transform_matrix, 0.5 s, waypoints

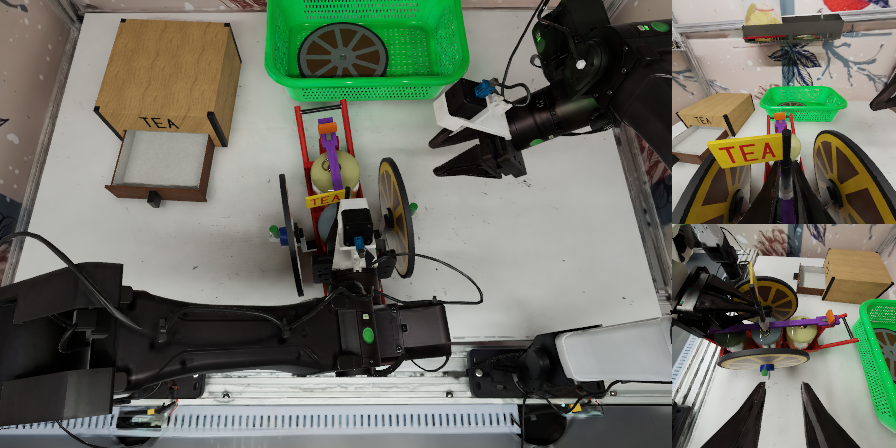R 269 -139 218, -6 76 -65, 100 8 0, 34. L 205 -13 186, 99 8 -14, 8 -100 -3, 10. Camera -1 0 700, 34 0 -94, 0 -100 0
right matrix: -0.053 0.997 -0.056 0.269 0.647 0.077 0.759 -0.139 0.761 0.004 -0.649 0.218; gripper: 0.034
left matrix: 0.139 0.080 0.987 0.205 -0.022 -0.996 0.084 -0.013 0.990 -0.033 -0.137 0.186; gripper: 0.010

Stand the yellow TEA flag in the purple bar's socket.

right matrix: -0.051 0.997 -0.066 0.269 0.652 0.083 0.754 -0.139 0.757 -0.004 -0.654 0.218
left matrix: 0.141 0.080 0.987 0.205 -0.011 -0.997 0.082 -0.013 0.990 -0.022 -0.140 0.185; gripper: 0.024
